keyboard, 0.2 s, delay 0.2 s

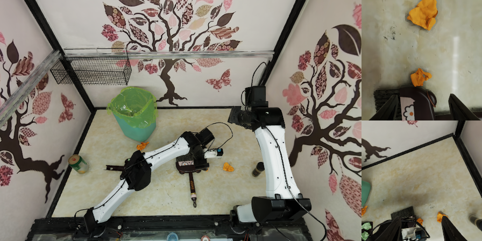R 243 553 481, -1 76 65, 95 21 -23, 56. L 124 833 411, 37 93 0, 1 0 -100, 68. Camera 901, 0 76 65, 100 0 0

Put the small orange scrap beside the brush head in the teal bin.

L> d5 f8 s1 q9 x5
